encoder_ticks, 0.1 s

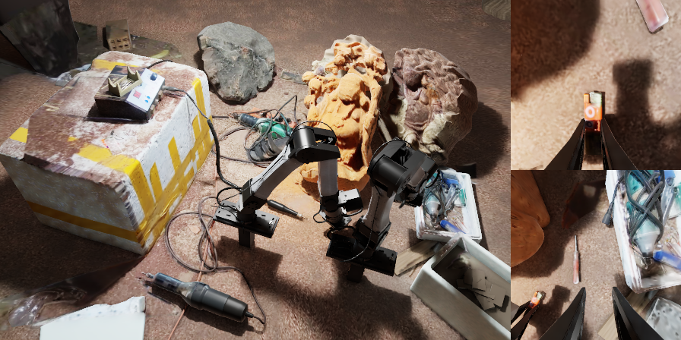R joints -25 85 30 -10 -10 -22, 272 -291 139, 44 -2 -90, -2 -100 1, 36. L joints -65 125 43 9 -13 -33, 178 -97 17, 32 -18 -93, -51 -86 -1, 22. Camera -767 -130 1309, 63 24 -74, 35 -94 0
1762,3017,2387,1931,1939,1796,36,1311,3470,2542,2154,1904,1677,22

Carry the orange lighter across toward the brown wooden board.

1762,3017,2387,1931,1939,1796,36,1311,3470,2542,2154,1904,1677,19
